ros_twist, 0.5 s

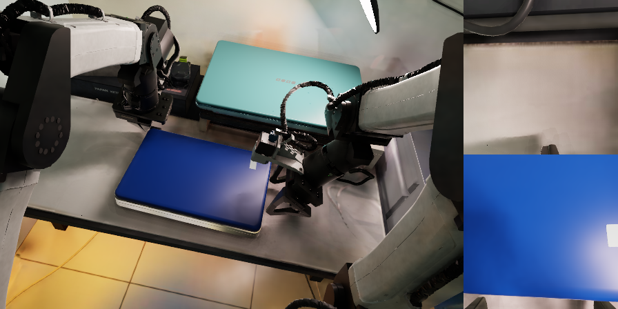R 251 -202 28, 13 55 -83, 92 -39 -11, 76. L 458 27 27, 22 0 -97, -36 -93 -8, 0. Camera -64 5 538, 62 -22 -75, -20 -97 11

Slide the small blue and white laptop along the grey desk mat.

right_twist: {linear: {x: 0.002, y: 0.001, z: 0.001}, angular: {x: 0.00, y: -0.01, z: 0.01}}
right_gripper: {position: 0.076}
left_twist: {linear: {x: 0.003, y: -0.006, z: -0.001}, angular: {x: -0.03, y: 0.02, z: -0.01}}
left_gripper: {position: 0.000}
